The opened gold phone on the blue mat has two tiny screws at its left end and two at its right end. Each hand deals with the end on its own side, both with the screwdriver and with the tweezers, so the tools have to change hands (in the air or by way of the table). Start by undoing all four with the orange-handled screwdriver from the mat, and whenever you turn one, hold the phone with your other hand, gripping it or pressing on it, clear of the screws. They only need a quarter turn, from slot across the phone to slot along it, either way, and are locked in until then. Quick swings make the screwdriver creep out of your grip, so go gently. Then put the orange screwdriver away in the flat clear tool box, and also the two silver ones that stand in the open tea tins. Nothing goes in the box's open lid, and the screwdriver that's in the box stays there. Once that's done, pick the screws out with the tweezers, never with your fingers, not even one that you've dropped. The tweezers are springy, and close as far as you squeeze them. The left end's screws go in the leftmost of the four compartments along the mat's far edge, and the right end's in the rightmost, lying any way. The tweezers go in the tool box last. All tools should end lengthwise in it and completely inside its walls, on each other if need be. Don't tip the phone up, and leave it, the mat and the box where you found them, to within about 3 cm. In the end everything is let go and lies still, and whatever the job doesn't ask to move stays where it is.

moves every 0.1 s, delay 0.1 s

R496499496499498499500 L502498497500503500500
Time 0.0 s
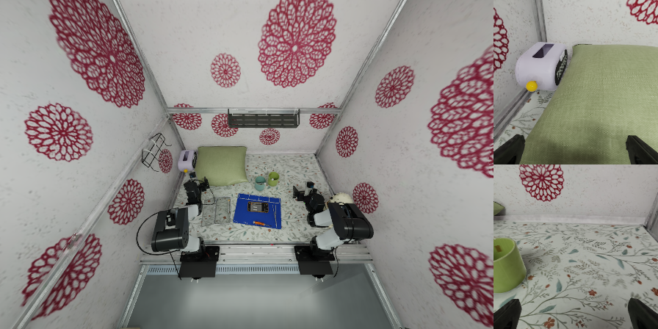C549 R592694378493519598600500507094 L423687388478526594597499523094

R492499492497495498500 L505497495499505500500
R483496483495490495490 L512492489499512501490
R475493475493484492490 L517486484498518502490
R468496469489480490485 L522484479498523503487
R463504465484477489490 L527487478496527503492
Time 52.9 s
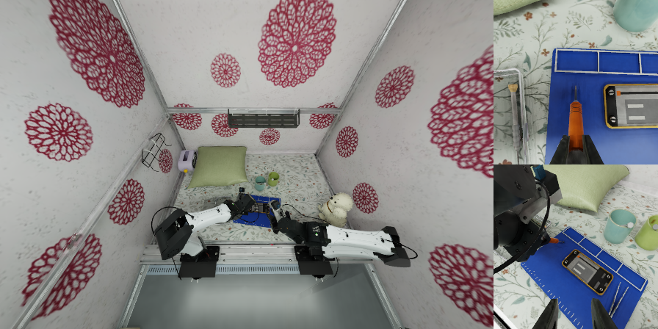C549 R531674326452551571582499557030 L495704348508584553599499487014

L488537469465502507500
L489530472468502506500
L490523475474502505500
L490521477477502504500
L490520477478502504500
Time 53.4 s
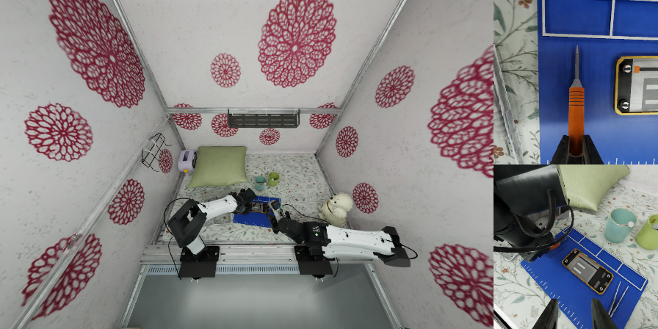C549 R531674325452552571582498557030 L495712344505597526599499487014

L490519478478501505500
L490517479481501505500
L490515480482501504500
L490514480483501504500
L490512481485501504500
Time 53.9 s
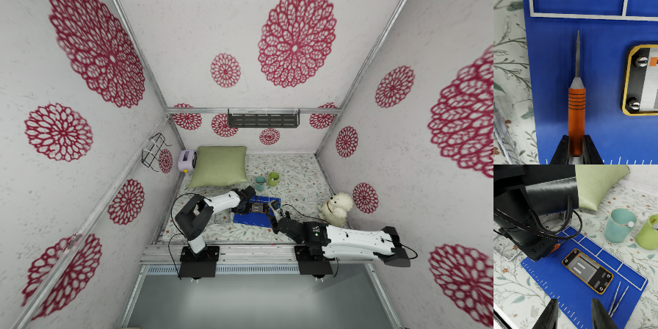C549 R531674325452552571582498557030 L495716343503599511599499486014

L490510481488501504500
L490508482490501503500
L490508483491500503500
L490507484491500503500
L491507486492500503500
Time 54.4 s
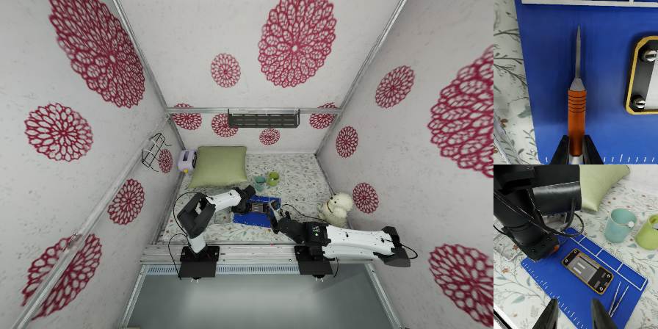C549 R531674325452552571582498557030 L494717342502600506599499485014

L491506488494500503500
L493505491496500502500
L495503494498500502500
L497502497
hold
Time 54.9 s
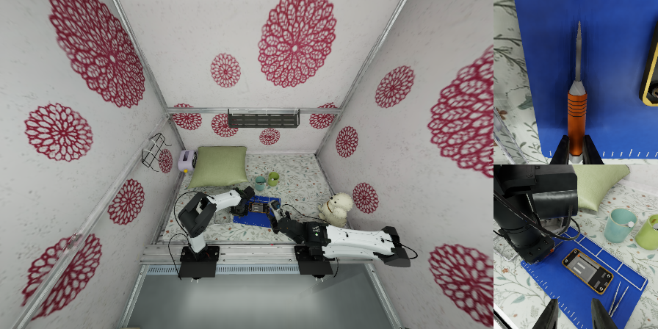C549 R531674325452552571582498557030 L492719338500600499599500485014

hold
hold
L501500502501500500514
hold
L501500502501500499496
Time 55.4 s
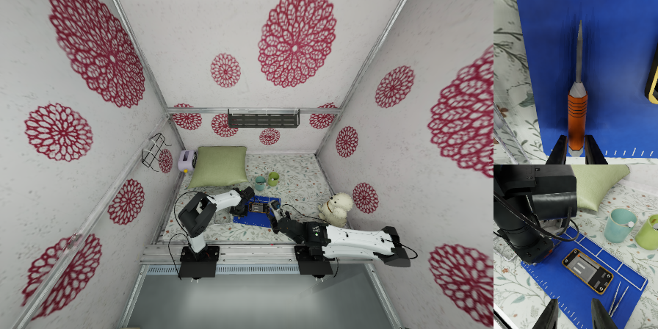C549 R531674325452552571582498557030 L492719338499600498599501485023

L502499503502500499490
L503498503502500499495
L503498504
L503498504
L503498504
